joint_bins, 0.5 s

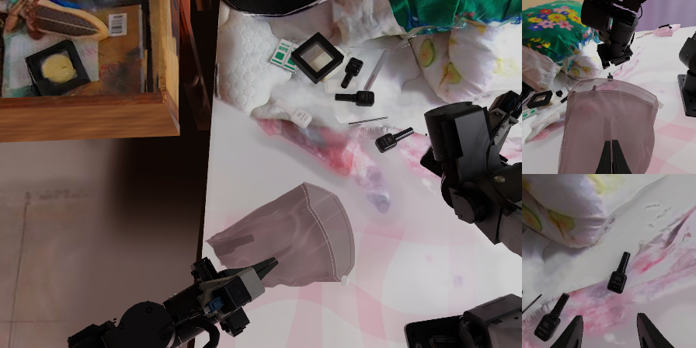R joints 12 70 35 -28 30 48, 278 -339 92, 49 -41 -77, -68 -73 -5, 50. L joints -67 75 11 56 0 9, 139 -14 154, 39 -91 -14, -92 -37 -15, 3. Camera 67 7 815, 29 -4 -96, -15 -99 0

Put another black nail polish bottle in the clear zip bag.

129 163 139 129 156 175 142 128 128 128 128 128 128 0
